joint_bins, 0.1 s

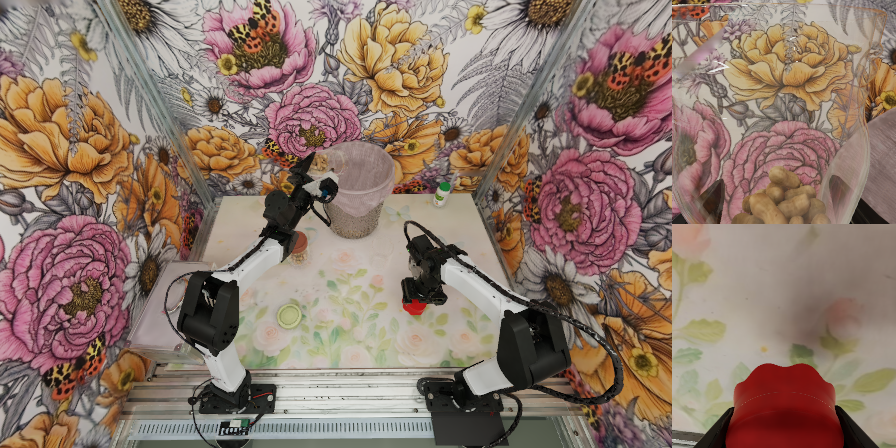R joints 21 88 62 -63 -5 17, 241 -204 89, 0 8 -100, 4 -100 -8, 65. L joints -22 104 77 47 8 51, 499 73 402, 80 -49 34, -7 -65 -75, 71. Camera -109 30 909, 62 1 -78, -1 -100 -1

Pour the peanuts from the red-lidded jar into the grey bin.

128 131 124 133 129 130 135 132 140 145 126 136 128 149
